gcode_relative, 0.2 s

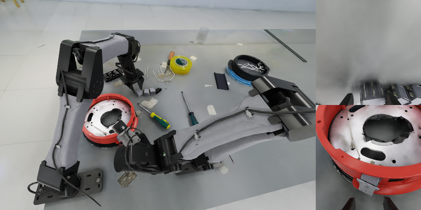R 104 42 57, 61 46 -65, 60 -80 0, 36. L 389 -28 28, -18 -23 -96, 42 -90 14, 40. Camera -80 1 555, 55 -18 -81, -19 -98 9

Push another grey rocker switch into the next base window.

T1 G91 G1 X0.0 Y0.0 Z0.0 A0.0 B0.0 C0.0 S35.3
T2 G91 G1 X-0.3 Y-0.2 Z-3.1 A0.0 B0.0 C0.0 S38.9
